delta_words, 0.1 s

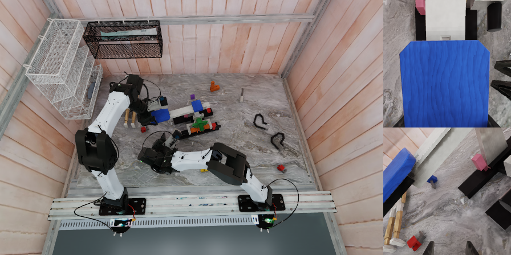R -128 869 441, 1 35 94, 80 56 -22, 30. L -184 811 509, 39 92 10, 26 -1 -97, 66. Camera 966, -1 87 49, 100 1 0

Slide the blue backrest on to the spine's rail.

R right 0 tipaway 0 close 1 L right 15 away 4 cw 1 tipright 1 close 41
